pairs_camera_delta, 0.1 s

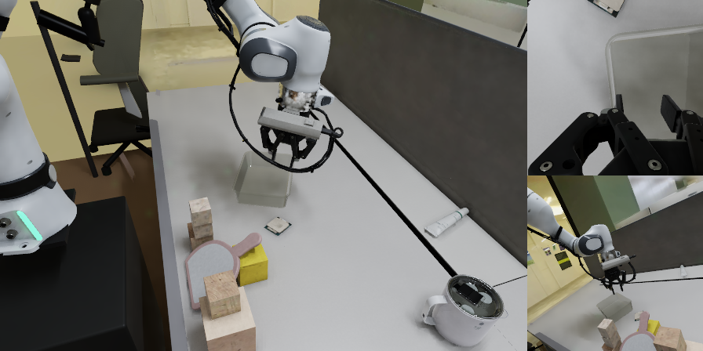R 48 -34 879, -14 78 61, -95 -28 13, 46. Camera 607, 1 -80 -60

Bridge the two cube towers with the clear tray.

position x=+22 y=+2 z=+18 rotation rx=+1.0 ry=-5.0 rz=-1.2 grip=+1
